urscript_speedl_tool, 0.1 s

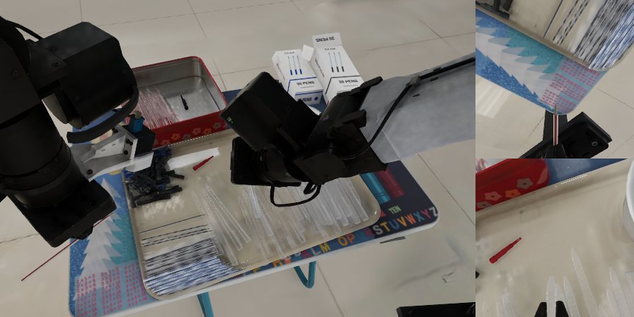R 33 434 337, -28 80 54, 96 24 14, 9. L -168 360 180, -1 100 0, 75 0 -66, 2. Camera 491, 3 78 63, 100 -4 0

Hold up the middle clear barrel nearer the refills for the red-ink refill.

speedl(in_tool([0.057, -0.014, 0.016, 0.25, 0.14, 0.66]), a=5) # right
rq_move(255) # right
speedl(in_tool([0.000, 0.000, 0.000, 0.00, 0.00, 0.00]), a=5) # left
rq_move(255) # left
